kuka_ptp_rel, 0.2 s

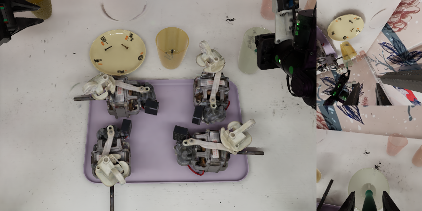R joints 7 90 51 6 -2 -2, 451 -252 147, 82 11 -56, 14 -99 1, 38. L joints 9 102 85 -36 49 -100, 456 250 223, 50 -68 -54, 85 25 47, 22. Camera -2 1 728, 44 -1 -90, -1 -100 0

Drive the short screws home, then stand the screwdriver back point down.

R: PTP_REL {A1 0.05, A2 -5.09, A3 0.22, A4 -6.19, A5 -0.02, A6 0.11}
R: GRIP(38.3)
L: GRIP(22.1)
